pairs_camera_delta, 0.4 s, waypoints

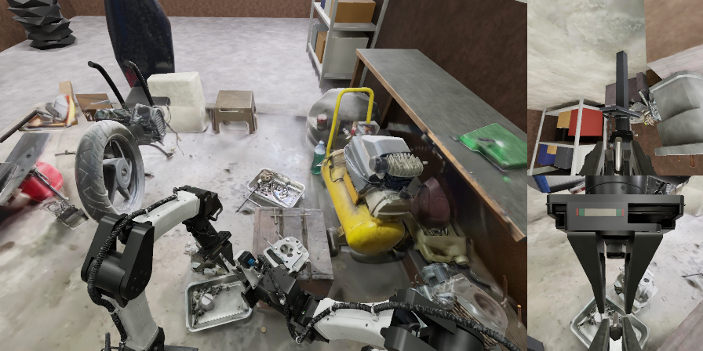R -71 269 691, -74 -18 65, 62 -55 55, 10. L -101 264 718, 52 83 22, 63 -54 56, 21. Camera 1118, 1 -70 -71

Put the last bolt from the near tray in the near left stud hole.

R: position x=+27 y=-28 z=-32 rotation rx=-8.7 ry=+6.4 rz=-3.3 grip=-5 | L: position x=-62 y=-24 z=+23 rotation rx=+0.3 ry=+0.6 rz=+0.8 grip=+1
